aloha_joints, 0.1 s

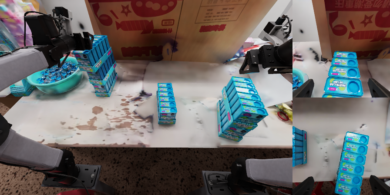R joints -12 76 100 -84 -5 -11, 277 -350 314, 49 0 -87, 0 -100 0, 92. L joints 5 84 71 4 11 0, 484 324 344, 98 -10 -16, -10 -100 1, 91. Camera -81 -3 564, 67 5 -74, 5 -100 -3
[0.084, 1.462, 1.243, 0.068, 0.189, 0.004, 0.99, -0.217, 1.331, 1.745, -1.469, -0.092, -0.188, 1.00]

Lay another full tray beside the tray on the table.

[0.100, 1.469, 1.242, 0.074, 0.278, 0.019, 1.00, -0.217, 1.331, 1.745, -1.469, -0.092, -0.188, 1.00]
